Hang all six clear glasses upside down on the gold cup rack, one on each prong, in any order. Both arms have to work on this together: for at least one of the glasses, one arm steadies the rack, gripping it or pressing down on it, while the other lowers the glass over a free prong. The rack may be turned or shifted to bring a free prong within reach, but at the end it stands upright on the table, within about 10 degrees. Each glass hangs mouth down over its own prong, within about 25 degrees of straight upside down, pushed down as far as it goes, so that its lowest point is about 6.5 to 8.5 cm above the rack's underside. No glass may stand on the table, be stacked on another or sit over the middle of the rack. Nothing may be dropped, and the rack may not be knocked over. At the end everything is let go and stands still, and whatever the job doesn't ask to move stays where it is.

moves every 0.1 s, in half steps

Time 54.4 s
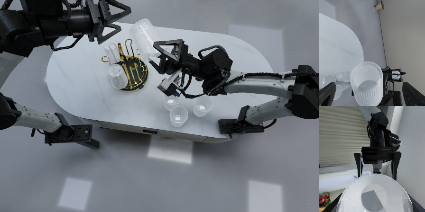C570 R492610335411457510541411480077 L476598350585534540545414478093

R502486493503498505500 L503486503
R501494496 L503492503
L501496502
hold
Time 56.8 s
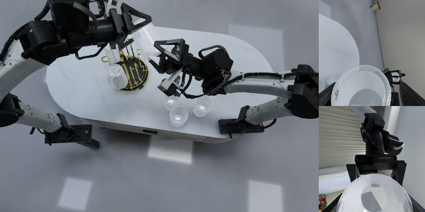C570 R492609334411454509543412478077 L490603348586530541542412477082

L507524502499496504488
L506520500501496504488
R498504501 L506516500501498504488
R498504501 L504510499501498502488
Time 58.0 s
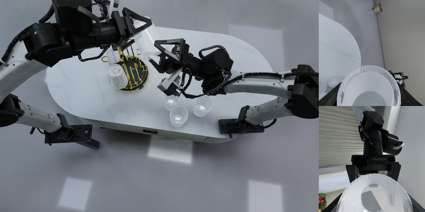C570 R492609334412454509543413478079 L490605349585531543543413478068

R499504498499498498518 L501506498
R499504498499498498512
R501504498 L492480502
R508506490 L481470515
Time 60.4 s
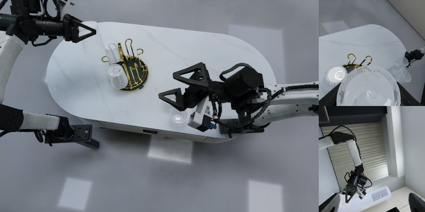C570 R503604301407464492535407512094 L439631373583545532552458425068

R506516476478490479500 L459510455542538493500
R504516482481492482500 L471500454533532491500
R506514484481492484500 L474500455532530489500
R503514489483494484500 L481498453532532489500
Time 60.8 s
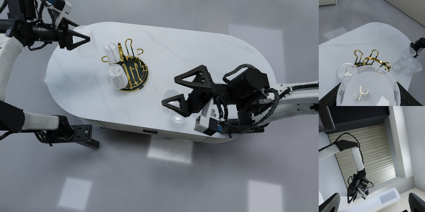C570 R505603297406468489529407521094 L432637372585542530544473415068

R503514487483494484500 L481500453530530488500
R504512491486494485500 L484498457530526488500
R503512495486496487500 L493496458526526487500
R501514498489498489500 L497492459521524486500
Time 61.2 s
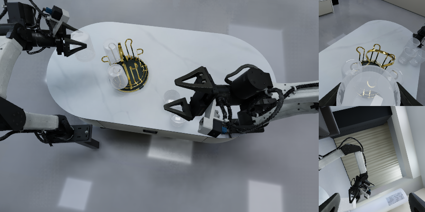C570 R505603295405471487525407527094 L428641371587541529538485409068

R501514496491498490500 L500486461519520485500
R501512498492498492500 L503486464512518482500
R502510501494500493500 L505490465510516483500
R503506503495502495500 L506486467510516483500
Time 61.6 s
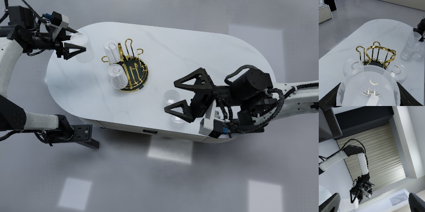C570 R505604294405473486522407530094 L427644369588539527531496405068

R501506504497502495500 L506488467510516483500
R501506504497502495500 L504482470507514481500
R501506504497502495500 L507478471503510481500
R501508504 L507474473499508480500
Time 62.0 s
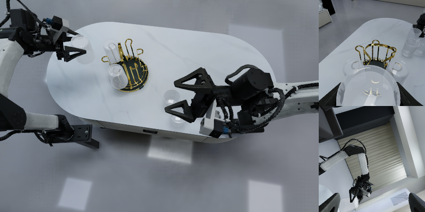C570 R506604294405474486521407531094 L427646369589538526528501404068

R501506502 L507472473497508480500
L508468475499508480500
L508468475497506480500
L508470477495506483500
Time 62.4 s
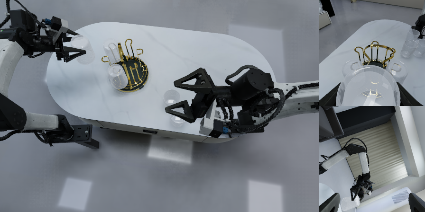C570 R506605294404475487520407531094 L427645368590536526527501404068

L508474477496506485500
L507482481494504487500
L505488488496504491500
L502494493497502495500
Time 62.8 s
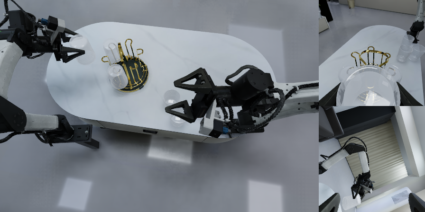C570 R506605294404475487520407531094 L428642366592530524525499403068

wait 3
L499502502
L499502504
L501502504
L501502502
L499502504
L499502504
hold
L522504511502500499500
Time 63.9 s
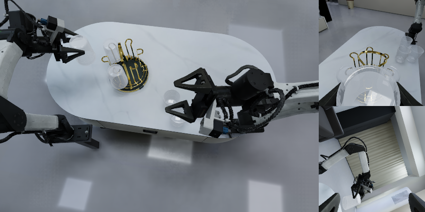C570 R506605294404475487520407531094 L428642365593530523525497403068

L544506519505502495500
L561506525506502492500
L570500529512502491500
L545494529515496494500
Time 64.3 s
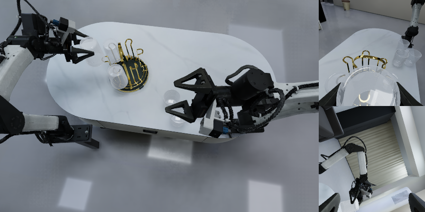C570 R506605294404475487520407531094 L437646367595526518521492402068

L524496529518494497500
L509502525517492502500
L507508519515492502500
L507516513514494505500
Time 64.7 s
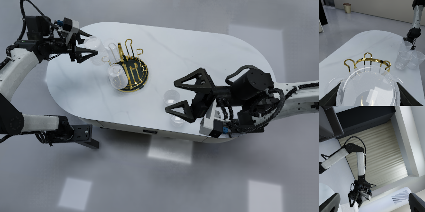C570 R506605294404475487520407531094 L439648369595524519522493403068

L507520511514496505500
L505518511516496504500
L505520511516496504500
L507532511514496505500
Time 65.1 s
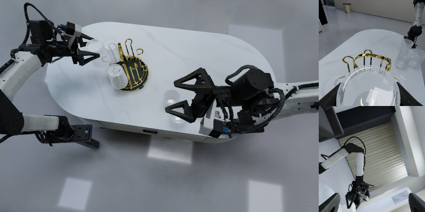C570 R506605294404475487520407531094 L439651368595524520522494403068

L509542512514496505500
L512560513511494503500
L514572515509494504500
L510578516509494504500
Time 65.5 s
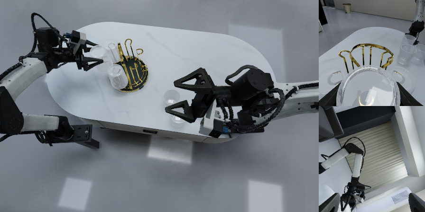C570 R506605294404475487520407531094 L440661367595524520521495402068

L507576519507494504500
L503566520509494504500
L503556518511494503500
L503542518513496503500
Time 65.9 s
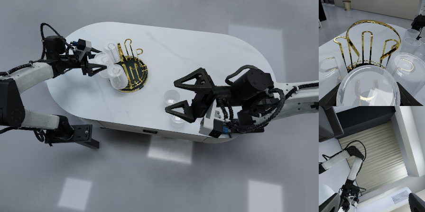C570 R506605294404475487520407531094 L440672367595524520522494403068

L502534516513496503500
L502520516513496503500
L502512514511496503500
L501510512509496504514
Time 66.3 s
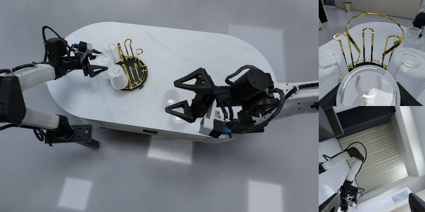C570 R506605294404475487520407531094 L440674368595523520522497402070

L501510512507496504509
L501512510505496505505
L501514510503496505500
L500516508502496506500
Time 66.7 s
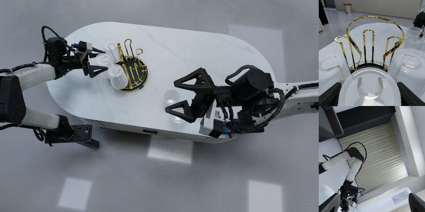C570 R506605294404475487520407531094 L441673369595522521522499402078

L500516506501496504500
L500512506501496504500
L501510504
L501508502
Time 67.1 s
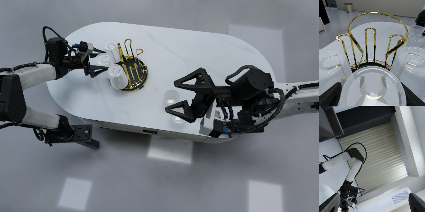C570 R506605294404475487520407531094 L441674370595523522523500403077

L493492498
L486474495
L477444490
L471412485
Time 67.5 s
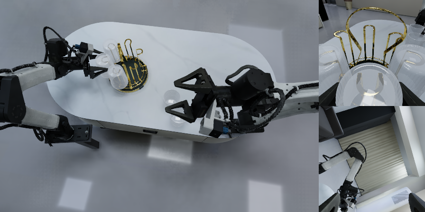C570 R506605294404475487520407531094 L440674369594526522524498403077

L485390460505500503500
L508394430503504505500
L532426409497506513500
L545450413495506522500
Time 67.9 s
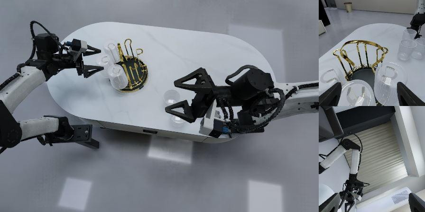C570 R506605294404475487520407531094 L442660360594528522521505402077

L546466430495502526500
L544476439495498528517
L545480443498496530517
L544482447499494527510
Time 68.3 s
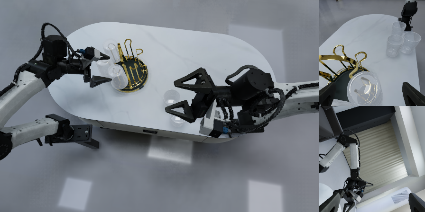C570 R506605294404475487520407531094 L452658348590541515513508401093

L546482455500492525500
L549482460500492525500
L549480466502492522500
L553480474502492522500
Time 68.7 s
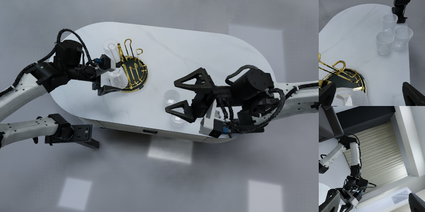C570 R506605294404475487520407531094 L462658338584552512507511401093

L559490480502492522500
L558494485500492523500
L563496489502494522500
L567494495501496520500
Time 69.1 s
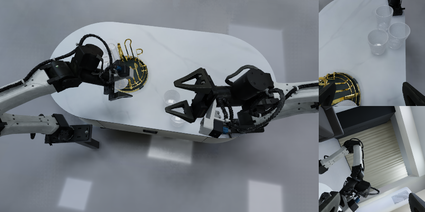C570 R506605294404475487520407531094 L474661333577563509501512401093

L567494497501498518500
L568498500500502516500
L569500504500506516500
L570500506498508515500
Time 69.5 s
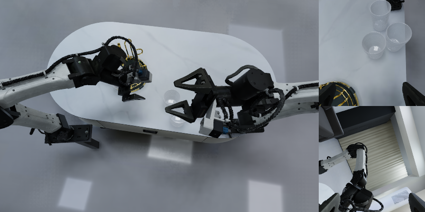C570 R506605294404475487520407531094 L485664331571571505496512401093

L570506508498512515500
L570510508497518513500
L566512507497520513500
L565518503495524514500
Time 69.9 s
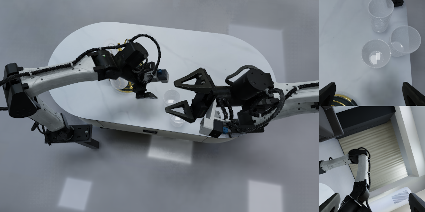C570 R506605294404475487520407531094 L498670334563578499487509401093

L559518497493528512500
L552516492490528509500
L536518486490528509500
L524514483489526507500
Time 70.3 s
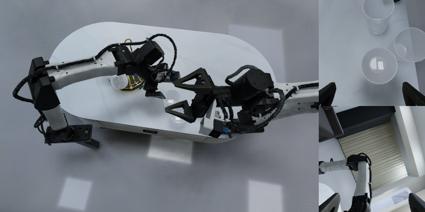C570 R506605294404475487520407531094 L507676336558581491476506403093

L520510480489524507500
L516506481491520504500
L512502482490518503500
L507500481490516503500
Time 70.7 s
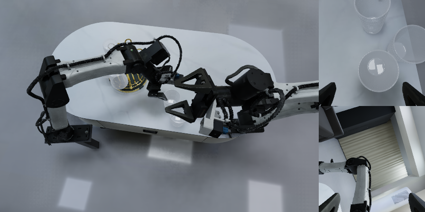C570 R506605294404475487520407531094 L509680335554583485469503405093

L506500482490514503500
L505500480490514503500
L505502480490514503500
L505498480492512502500
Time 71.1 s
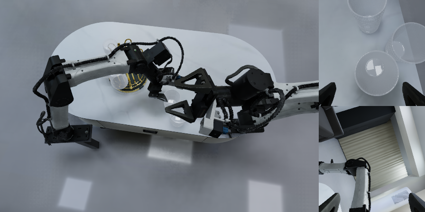C570 R506605294404475487520407531094 L510682334552584482465501407093

L504494482492510500500
L502488485492508500500
L501486487491506498500
L501486489493506498500
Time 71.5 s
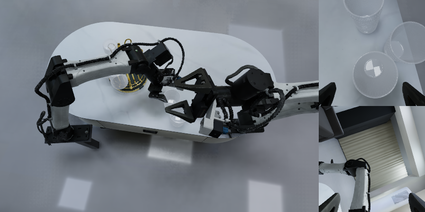C570 R506605294404475487520407531094 L510682333551584480463501407093

L501488489494504500500
L500488492494504500500
L500492494
L499498496
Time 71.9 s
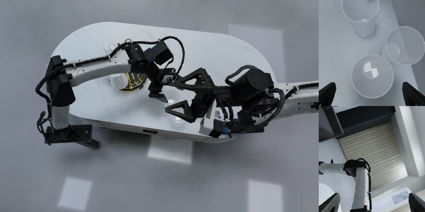C570 R506605294404475487520407531094 L511680332551583477461499408093

L498504499
hold
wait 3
R500498500492498500500 L508514500501500498500
R501496502481496499500 L515528496503500497500
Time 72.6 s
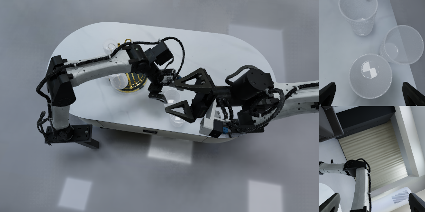C570 R506605294404475487520407532094 L511681332551583476460498408093

R502496506467492499500 L519552495
R503498510454488498500 L521574492
R505500517446486498500 L518582491
R507502525439486497500 L519576495504496499500
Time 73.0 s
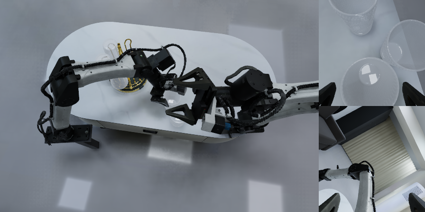C570 R505606295404475487516415550094 L513690330550583475459497409093

R511500534438486500500 L518556499503496497500
R517498539438486500500 L515542500503494497500
R519498540438484502500 L511528501503494497494
R519500540438482502500 L504522501502494499494
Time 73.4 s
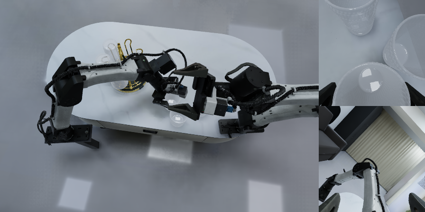C570 R507608300404473491513429569094 L514694330551582475459499409092

R517504539436480502500 L502520499502494501488
R517506539436480502500 L502518499502494501488
R517506539438480502500 L500520500502494501488
R519506540438480502500 L501520502502494501488
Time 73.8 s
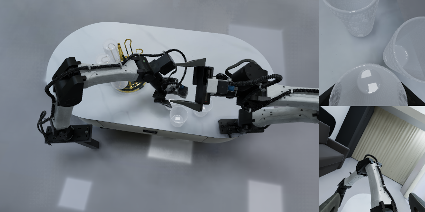C570 R508611309404471494508455589094 L515694330553581475459499409078

R519506540438480502500 L497504503503494503488
R517510541438480502500 L492488502503496505494
R517512541438478502500 L484466502511498501494
R515512542438478502500 L478446502517498495494
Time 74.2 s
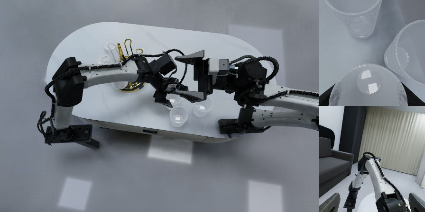C570 R510613316405470497504479598094 L516694330554581476460499408077

R513514540440478501500 L464428503527498487504
R508516539440478501500 L455410508537498476500
R504520540440480499500 L456390514545500465500
R505522542440480499500 L470370518552502453500
